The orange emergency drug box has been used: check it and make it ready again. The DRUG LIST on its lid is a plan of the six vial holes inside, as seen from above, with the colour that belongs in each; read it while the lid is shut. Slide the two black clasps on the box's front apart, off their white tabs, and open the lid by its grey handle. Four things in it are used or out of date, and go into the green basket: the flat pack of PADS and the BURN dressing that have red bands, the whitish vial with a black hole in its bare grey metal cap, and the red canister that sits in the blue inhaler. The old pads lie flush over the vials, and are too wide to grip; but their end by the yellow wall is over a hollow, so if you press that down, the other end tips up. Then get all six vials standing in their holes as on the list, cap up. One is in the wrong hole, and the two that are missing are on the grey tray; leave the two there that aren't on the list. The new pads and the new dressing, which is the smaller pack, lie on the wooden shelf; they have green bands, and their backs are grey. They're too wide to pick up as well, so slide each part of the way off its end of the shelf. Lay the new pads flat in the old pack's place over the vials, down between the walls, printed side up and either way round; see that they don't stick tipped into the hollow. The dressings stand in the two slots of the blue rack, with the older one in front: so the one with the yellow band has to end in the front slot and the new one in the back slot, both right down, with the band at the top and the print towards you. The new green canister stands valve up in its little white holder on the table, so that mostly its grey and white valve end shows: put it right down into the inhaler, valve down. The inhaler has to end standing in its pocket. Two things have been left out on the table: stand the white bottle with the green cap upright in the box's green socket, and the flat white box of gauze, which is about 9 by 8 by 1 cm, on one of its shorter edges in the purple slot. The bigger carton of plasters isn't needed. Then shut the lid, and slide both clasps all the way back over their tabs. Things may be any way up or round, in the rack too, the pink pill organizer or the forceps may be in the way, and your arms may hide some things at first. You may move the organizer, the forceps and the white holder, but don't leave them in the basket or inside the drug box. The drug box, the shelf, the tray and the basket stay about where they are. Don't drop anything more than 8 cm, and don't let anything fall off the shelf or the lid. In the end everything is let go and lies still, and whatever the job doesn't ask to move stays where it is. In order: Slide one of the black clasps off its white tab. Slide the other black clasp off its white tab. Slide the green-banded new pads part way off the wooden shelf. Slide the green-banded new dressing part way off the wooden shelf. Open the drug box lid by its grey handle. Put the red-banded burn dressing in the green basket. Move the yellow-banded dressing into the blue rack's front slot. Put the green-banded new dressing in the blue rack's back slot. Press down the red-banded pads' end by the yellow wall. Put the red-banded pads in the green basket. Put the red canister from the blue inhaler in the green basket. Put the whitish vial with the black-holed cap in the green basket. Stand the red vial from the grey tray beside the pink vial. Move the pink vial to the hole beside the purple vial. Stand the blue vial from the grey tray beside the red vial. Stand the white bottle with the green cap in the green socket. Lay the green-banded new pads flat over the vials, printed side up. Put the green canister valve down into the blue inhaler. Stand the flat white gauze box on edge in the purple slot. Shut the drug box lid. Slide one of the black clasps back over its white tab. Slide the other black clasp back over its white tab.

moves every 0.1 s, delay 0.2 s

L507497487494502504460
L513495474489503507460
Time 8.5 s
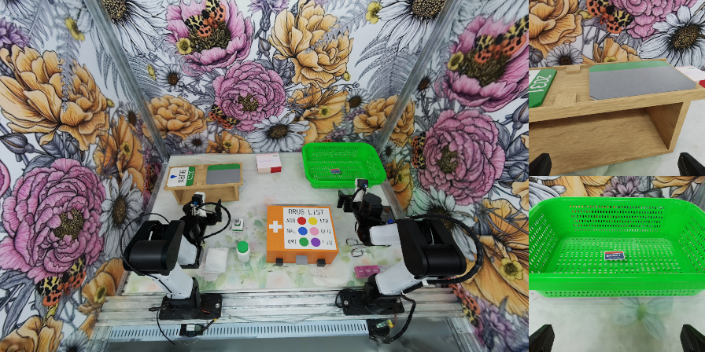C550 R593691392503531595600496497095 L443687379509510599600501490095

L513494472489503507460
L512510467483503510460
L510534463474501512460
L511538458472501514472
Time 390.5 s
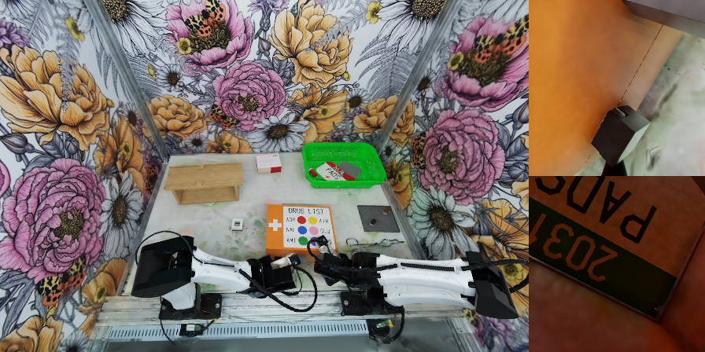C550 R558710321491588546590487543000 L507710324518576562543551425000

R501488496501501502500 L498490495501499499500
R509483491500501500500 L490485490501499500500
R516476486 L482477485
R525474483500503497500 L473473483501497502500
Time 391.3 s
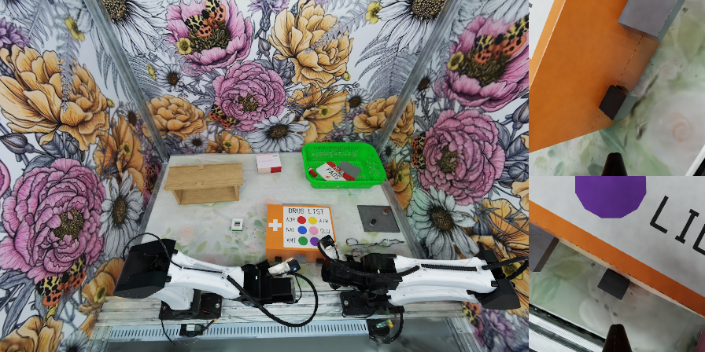C550 R557696313480587546589496546000 L505699314522575562544549425000

R529482489502504493500 L477479487501498502500
R528493501503507492500 L479490498502497504500
R528503509504508490500 L480499505502496506500
R524504509505505490500 L484501506502497506500
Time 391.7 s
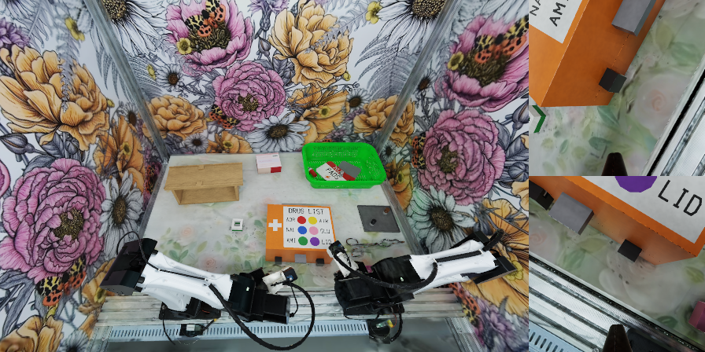C550 R558688306476587543588501548000 L502691307526575561545547424000

R521504509505503491500 L487500505502498505500
R519504509505502491500 L489500505502499504500
R516504507504501492500 L491500504502499503500
R513504505503501493500 L493500503
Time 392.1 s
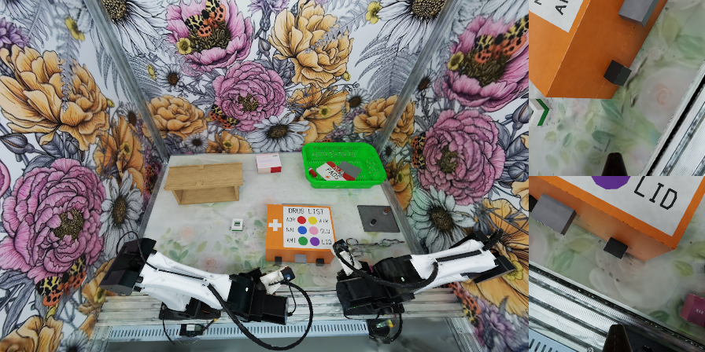C550 R561688307480587545590498544000 L500691307523575562545549425000

R510504503502500495500 L495500502
R506503502501500497500 L497500501
R503502501 L498501501
L499502501
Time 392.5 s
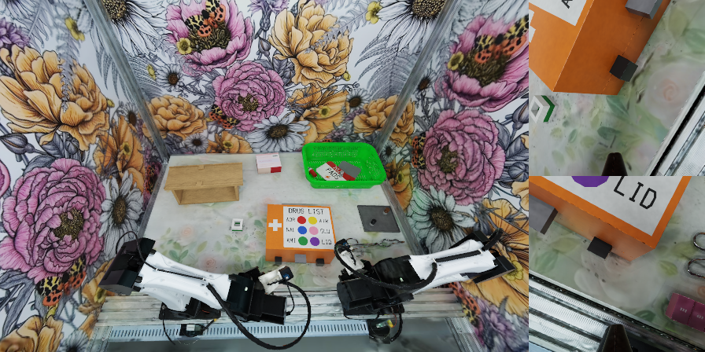C550 R564689308485587547590492543000 L499690308521575563545550426000

L499502500
L499502500
hold
hold
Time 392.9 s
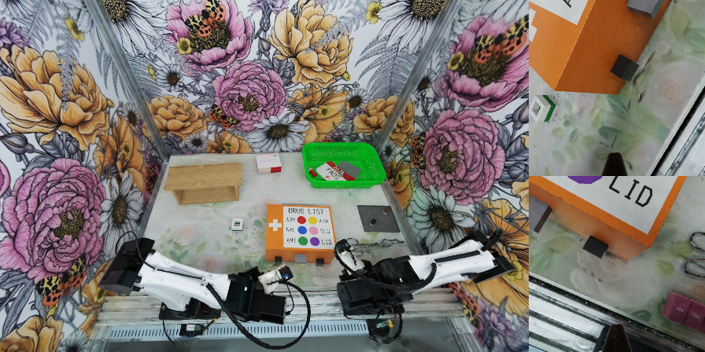C550 R565689308485587547590492543000 L498690308521575563545550426000

hold
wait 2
R498494504499499500540 L495492501500500501540
R498488509499498499540 L489485501500500503540
R497482512499497500540 L486477501500500503540
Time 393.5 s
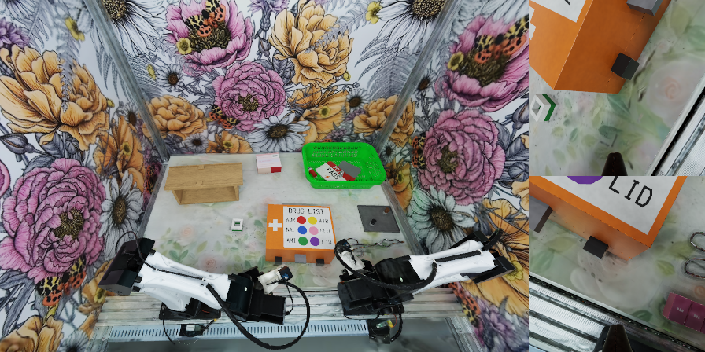C550 R565689309486587548590491543016 L498691308521575563544550426013

R493478511499494501521 L487472500500500502522
R491478510498493501513 L492470499500500500514
R491478509497493501500 L494471498499500499500
R491482506497494502500 L497480498
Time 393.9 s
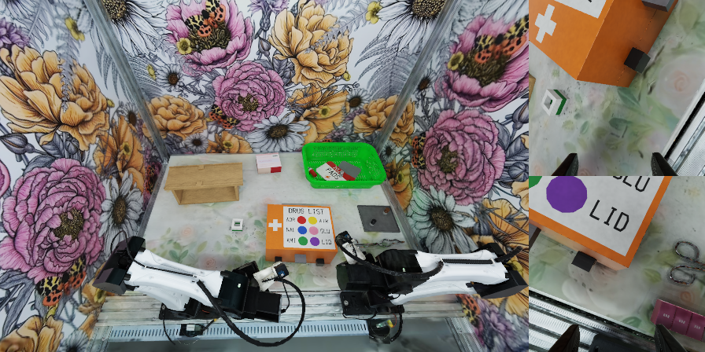C550 R566684315489586549591489540059 L494684309520575564544551426058

R491485503498494502500 L498488498
R491489502498495503500 L499494498
R491489502498497503500 L501496497
R491488503498499504500 L503495497
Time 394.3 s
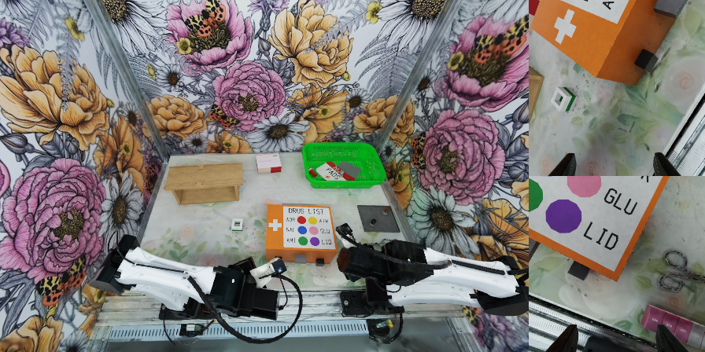C550 R567680318489586549590487542059 L492680309519575564545551427059

R490489501498498504500 L503495497
R490491500498498504500 L503496497
R490494498497498504500 L503498498
R490494498497498505500 L501500498
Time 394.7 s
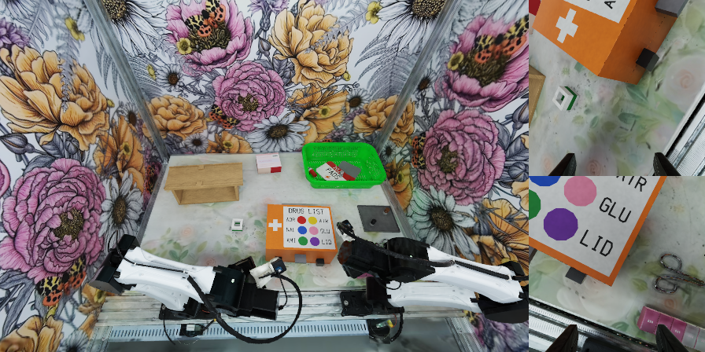C550 R567678319490586549590487542059 L493679309520575564545551426059

R490494498498498505500
R489494497498498505500
R491495498499499504500
R494498498
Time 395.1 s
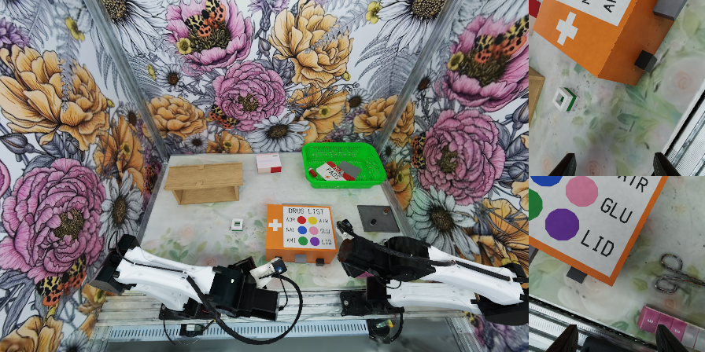C550 R566677319488587548590489542059 L493679308520575563545550426059

R497500499
hold
hold
hold
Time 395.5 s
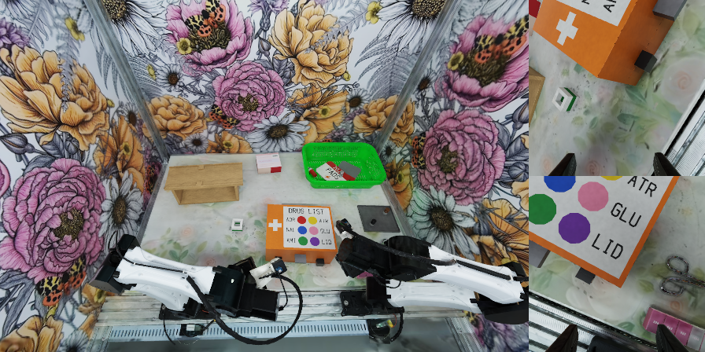C550 R565677319486587547589491544059 L493679308520575563545550426059

hold
hold
hold
hold
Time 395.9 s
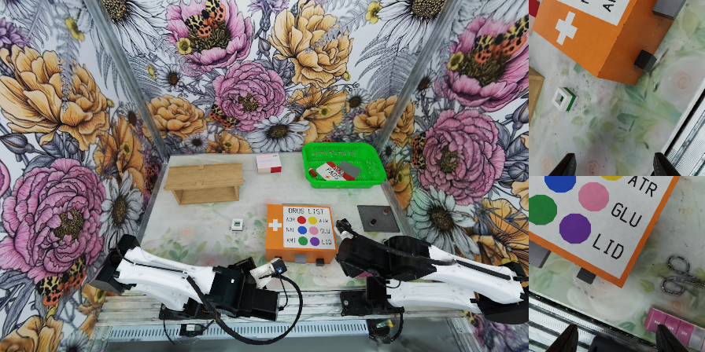C550 R565677318486587547590491543059 L493679308520575563545550426059

hold
hold
hold
hold
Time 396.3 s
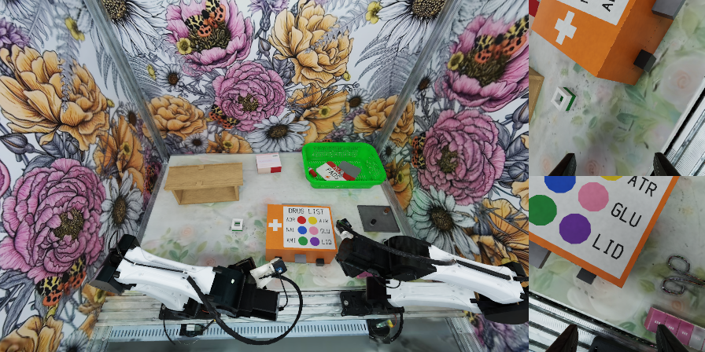C550 R565677318486587547590491543059 L493679308520575563545550426059

hold
hold
hold
hold
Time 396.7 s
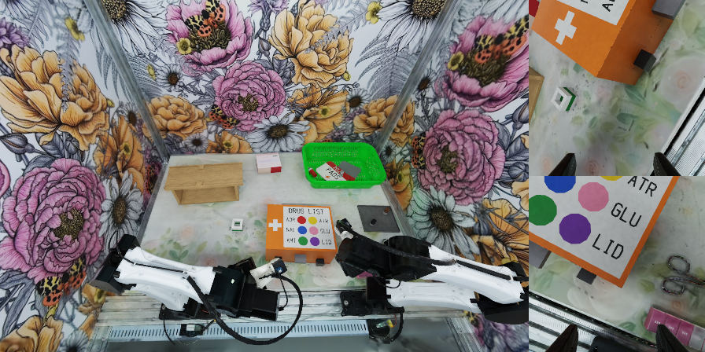C550 R565677318486587547590491543059 L493679308520575563545550426059

done
